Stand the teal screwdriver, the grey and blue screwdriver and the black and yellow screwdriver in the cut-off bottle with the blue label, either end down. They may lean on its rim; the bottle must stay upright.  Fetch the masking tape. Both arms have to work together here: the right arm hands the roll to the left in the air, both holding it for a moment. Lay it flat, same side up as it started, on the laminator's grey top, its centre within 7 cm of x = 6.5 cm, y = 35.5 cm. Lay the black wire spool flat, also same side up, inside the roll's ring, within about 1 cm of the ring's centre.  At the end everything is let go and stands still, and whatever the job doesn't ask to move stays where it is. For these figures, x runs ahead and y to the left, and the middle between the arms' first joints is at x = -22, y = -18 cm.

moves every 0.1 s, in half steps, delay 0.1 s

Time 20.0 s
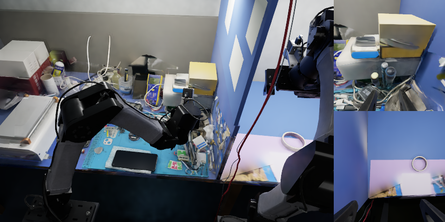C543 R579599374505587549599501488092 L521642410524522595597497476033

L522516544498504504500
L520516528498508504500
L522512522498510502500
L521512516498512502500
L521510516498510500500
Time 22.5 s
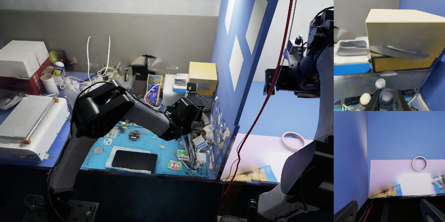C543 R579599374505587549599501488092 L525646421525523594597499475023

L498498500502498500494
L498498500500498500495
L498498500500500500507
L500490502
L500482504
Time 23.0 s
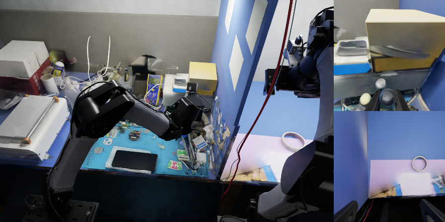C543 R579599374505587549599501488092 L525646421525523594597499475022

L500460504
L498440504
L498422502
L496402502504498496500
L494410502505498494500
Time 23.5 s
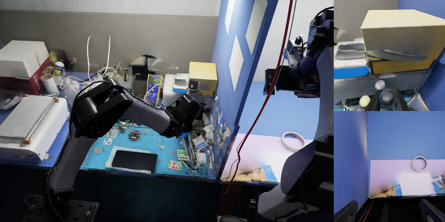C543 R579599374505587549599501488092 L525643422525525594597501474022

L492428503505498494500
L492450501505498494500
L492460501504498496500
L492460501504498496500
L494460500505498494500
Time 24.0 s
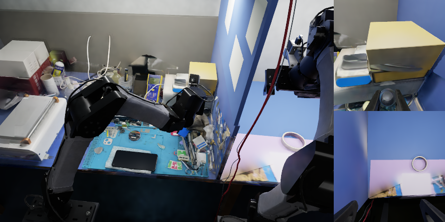C543 R579599374505587549599501488092 L525638422525525594597501474022

L494460502505498494500
L496466502505498494500
L496478502
L498490502
L498498502
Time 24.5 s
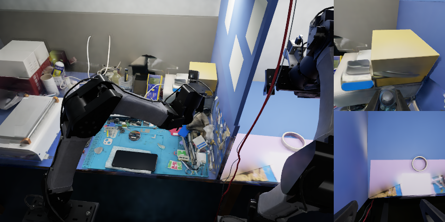C543 R579599374505587549599501488092 L525634422525523594597499474022

L498498502
L498498502
hold
hold
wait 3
L497482486
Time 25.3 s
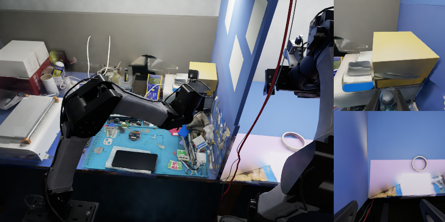C543 R579599374505587549599501488092 L525633422525522594597498475022

L496462470
L452442456492502505500
L409432445483502509500
L362452461475500514500
L339486489468498521500
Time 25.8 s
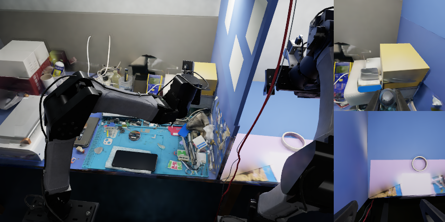C543 R579599374505587549599501488092 L517618417525521595597496475022

L340532527462502521500
L357564544456508524500
L376578556456512522500
L391574559457516518500
L403562564463520513500
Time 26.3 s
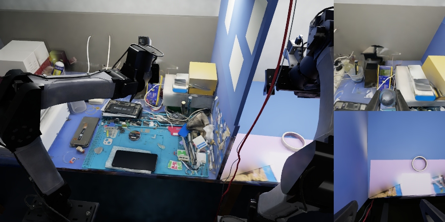C543 R579599374505587549599501488092 L480610430512533594599498487022

L416542571466522507500
L437520585474522500500
L458524598478524498500
L477546604476526498500
L485562606474526496500
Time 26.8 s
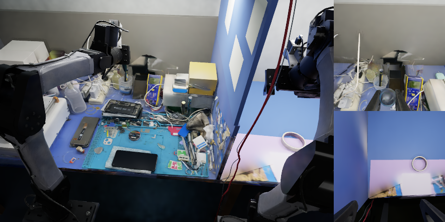C543 R579599374505587549599501488092 L454607451509539592600499491022

L487558607475524494500
L487548609477524492500
L495568591479522492500
L502596570479522492500
L521636530477522494500
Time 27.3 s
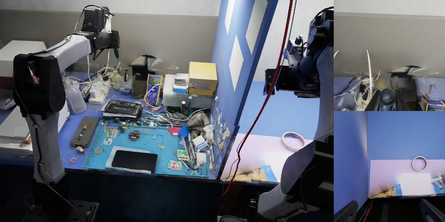C543 R579599374505587549599501488092 L443606475512541591599497489022

L533652511479520494500
L538652499483518493500
L538652499488516495500
L538640501492516495500
L536630501494516495500
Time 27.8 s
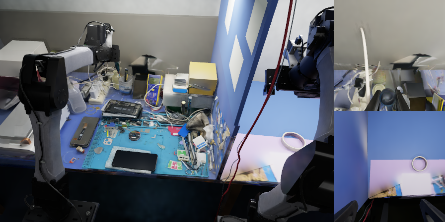C543 R579599374505587549599501488092 L441625477514547587599496487022

L536610501493514493500
L536594499493514493500
L536576499493514493500
L536574495490514495500
L534574493488514495500
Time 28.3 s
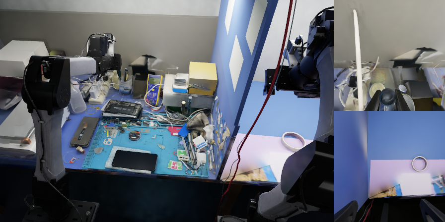C543 R579599374505587549599501488092 L442633478515544588599496486022

L533574491488514495500
L533574491488514495500
L533574489486514495500
L527572488484512495500
L521572484482510497500
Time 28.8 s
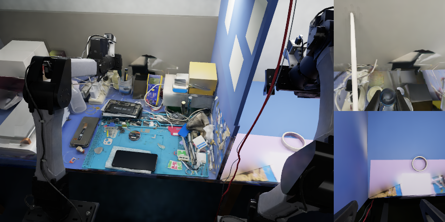C543 R579599374505587549599501488092 L443633479517541590599495484022

L517570483480506500500
L512570481478504500500
L510570479476504500500
L508568479476504502500
L508568479476504502500
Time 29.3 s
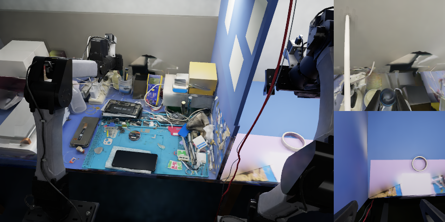C543 R579599374505587549599501488092 L444633480519539590598494482022

L503544490486502501500
L500518500494500500500
L500502498496500500500
L500488498498500500500
L498482498
L500478498
L498480496494500500500
L498482494492500501500
L497482490488500501500
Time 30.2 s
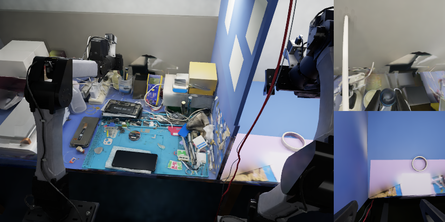C543 R579599374505587549599501488092 L444633480520539590598494481022

L497484488484500501500
L495484486484502501500
L495486484484502501500
L493484485486500501500
L494466495
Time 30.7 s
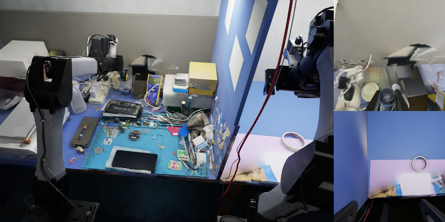C543 R579599374505587549599501488092 L445637477521549585598492480022

L494446504
L495434510510498499500
L495430514514498499500
L493426517516498499500
L495432514516498499500
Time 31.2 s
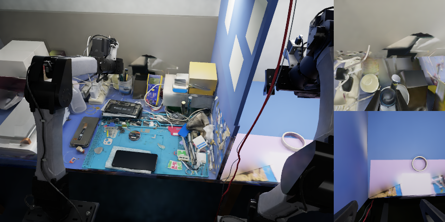C543 R579599374505587549599501488092 L445639476522554582598491480021

L495450508512498499500
L494462504508498499500
L494466502506498500500
L494468502506498500500
L494474499
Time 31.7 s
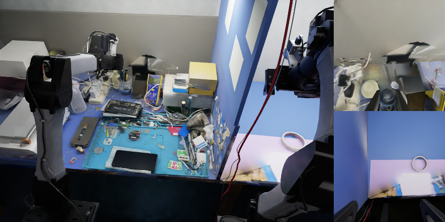C543 R579599374505587549599501488092 L445634478522550584598492479021

L494482497
L496484496
L498492498
hold
L500508498
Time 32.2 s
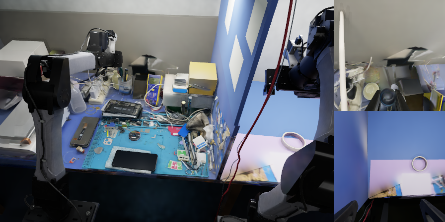C543 R579599374505587549599501488092 L445631477522548585598492480021

L500508498
L500508498
L500508498
L500508500
L500508500
L500506500
L500506500
L500506500
L500506500
L500506500
L498512500
L500520500
L498530498
L498542498
L498546500
L499536506
L499530508
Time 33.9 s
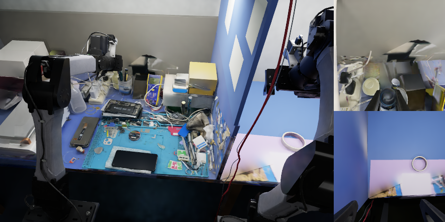C543 R579599374505587549599501488092 L445636476522551583598492480021

L499532510
L499538508
L499538508
L499542508
L499542508
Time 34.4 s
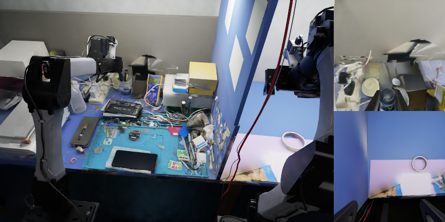C543 R579599374505587549599501488092 L445637476522549584598492480021

L499542508
L499542508
L499540508
L499542506
L499542506
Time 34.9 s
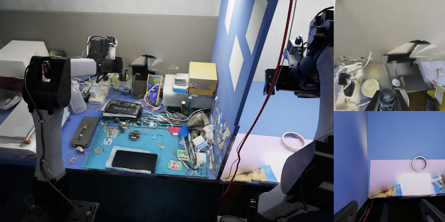C543 R579599374505587549599501488092 L445637476522548585598492479021

L499542506
L499540506
L498530504
L498512502
hold
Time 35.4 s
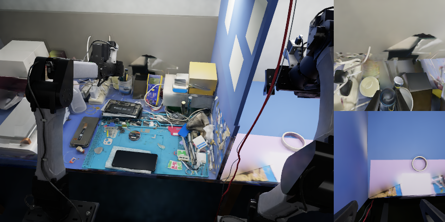C543 R579599374505587549599501488092 L445643477522550584598492480021

L500494502
L500496500
hold
hold
L500498500500500500514
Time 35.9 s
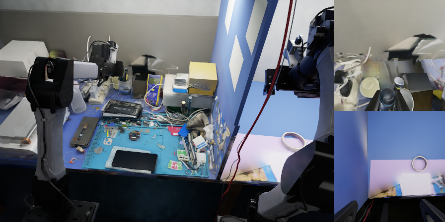C543 R579599374505587549599501488092 L444642477522549584598492480021

L500498500500500500512
L500498500500500500506
L500498498
hold
hold
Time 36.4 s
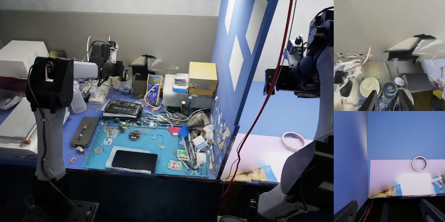C543 R579599374505587549599501488092 L444642477522549584598492480033

hold
hold
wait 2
L498486476
L496472454
L502456407506500501500
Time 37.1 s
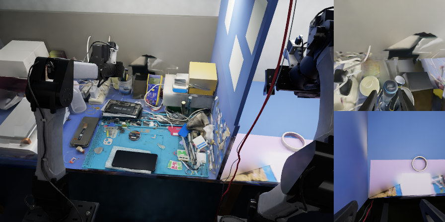C543 R579599374505587549599501488092 L444645475521551583598492480033

L512422381518500501500
L528412359532500499500
L550416357542502501500
L573434360544502500500
L579444365544500498500
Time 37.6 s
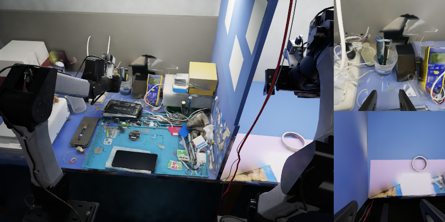C543 R579599374505587549599501488092 L447642446522548585597495478033

L593444382542496497500
L604444393540494495500
L619448416534490493500
L627460429525488492500
L630470443519484490500
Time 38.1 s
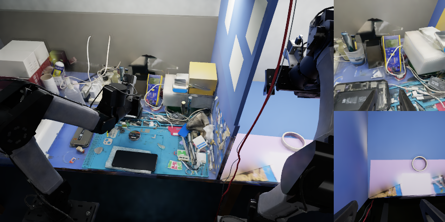C543 R579599374505587549599501488092 L471640419528533590595503469033

L633488453513484491500
L639490458511484491500
L643486456511484491500
L636490471509484491500
L627502485505486494500
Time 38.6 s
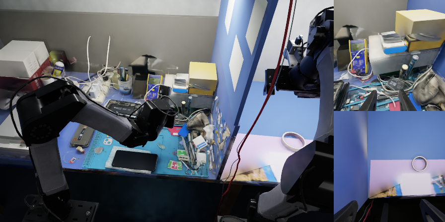C543 R579599374505587549599501488092 L503640407530526592595503468033

L578514522502486498500
L540524545500488502500
L514522547498490504500
L506518548498492504500
L504510530498494504500
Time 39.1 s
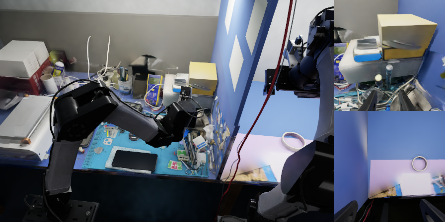C543 R579599374505587549599501488092 L518641411527523594596500473033

L509508513
L510508501
L510510501
L510512499497500506500
L510512501497500506500
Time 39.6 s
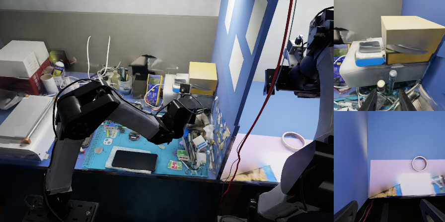C543 R579599374505587549599501488092 L518641414525522594597500474033

L508510499
L504510498
L500506498
hold
hold
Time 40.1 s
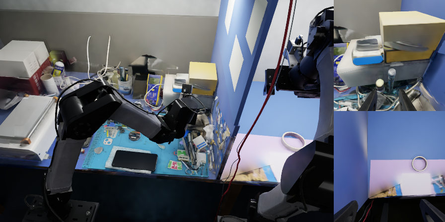C543 R579599374505587549599501488092 L518643414524525594597503474033

hold
hold
L513502517502500502500
L525508534505502508500
L523512540505502510500
L513514539503502510500
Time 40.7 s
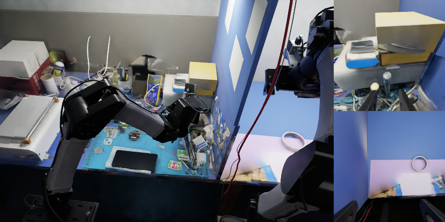C543 R579599374505587549599501488092 L522643417524524594597503474033

L505508536500504506500
L507502532
L508502525500506502500
L508508521500506504500
L507510515498506504500
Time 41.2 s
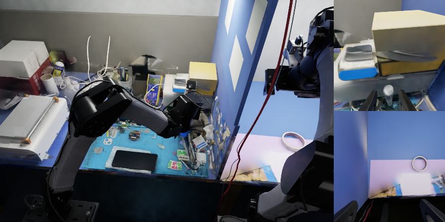C543 R579599374505587549599501488092 L522645424522523595597505476033

L507508513498508504500
L507504509500506502500
L506502505500506502500
L506504503500506502500
L504502504500506502500
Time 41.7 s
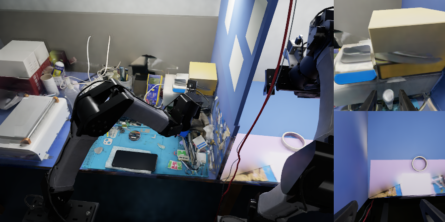C543 R579599374505587549599501488092 L523645425522524595597506476033

L506502503500506502500
L506502503500506502500
L504502502
hold
hold
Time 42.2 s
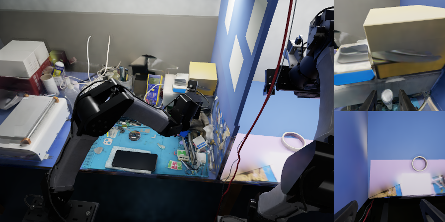C543 R579599374505587549599501488092 L523646425524524594596507474033

hold
hold
hold
L500496500
hold
hold
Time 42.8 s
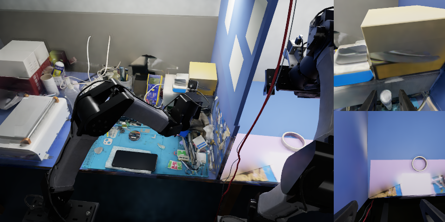C543 R579599374505587549599501488092 L523646425525524594596507473033

L498498500500500500495
L498500500500500500495
L498500500500500500494
L498500500500500500494
L500500500500500500494
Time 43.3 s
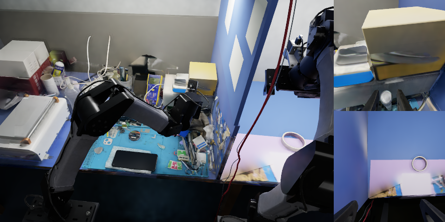C543 R579599374505587549599501488092 L523646425525524594596507473026

L498502500500500500494
L498502500500500500494
L498502500500500500494
L500502498498500500494
L500502498498500500494
